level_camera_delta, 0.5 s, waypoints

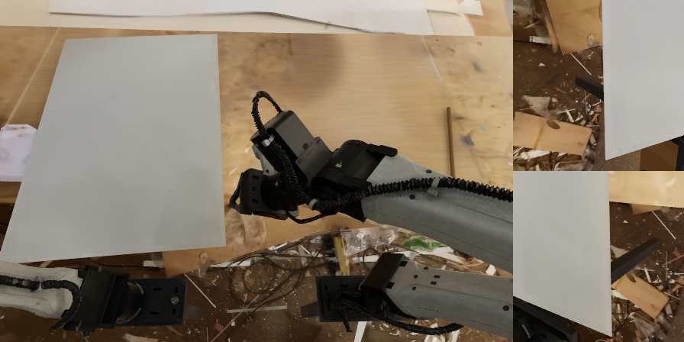R -11 505 195, -56 82 11, 83 55 6, 44. L -513 510 125, 39 88 27, 91 -42 6, 44. Camera 618, 2 89 46, 100 -2 0

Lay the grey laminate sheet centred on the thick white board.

R511500499499500496501 L488487497500501511499
